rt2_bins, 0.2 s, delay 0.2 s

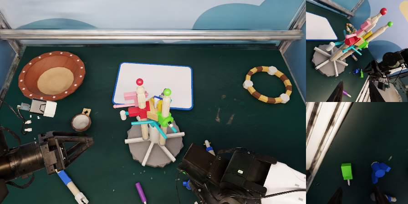R 117 -132 79, 6 6 -100, 82 57 8, 47. L 207 157 231, 44 -86 -25, -52 -47 72, 42. Camera 4 10 703, 54 -1 -84, -1 -100 1

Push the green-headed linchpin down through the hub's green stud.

0 128 129 128 127 127 128 129 128 128 128 128 128 128 143
